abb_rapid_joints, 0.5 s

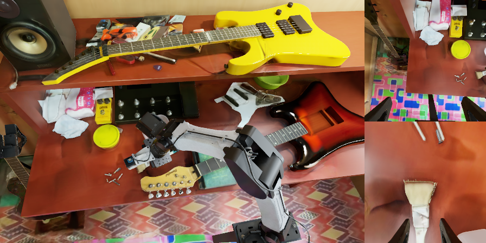R joints 44 123 85 -37 -12 -64, 301 39 25, 4 34 -94, 94 31 15, 42. L joints 14 78 98 -83 6 11, 282 363 317, 47 1 -88, 2 -100 -1, 95. Camera 14 16 794, 48 -14 -87, -17 -98 6
T_ROB_R: MoveAbsJ [44.4,122.7,85.1,-36.7,-12.5,-63.7], vmax, fine, tool0;
T_ROB_R: g_MoveTo 42.0;
T_ROB_L: MoveAbsJ [14.0,77.8,97.9,-82.7,5.7,11.4], vmax, fine, tool0;
T_ROB_L: g_MoveTo 94.6;

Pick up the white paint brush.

T_ROB_R: MoveAbsJ [44.7,123.9,82.7,-33.0,-11.3,-63.4], vmax, fine, tool0;
T_ROB_R: g_MoveTo 41.5;
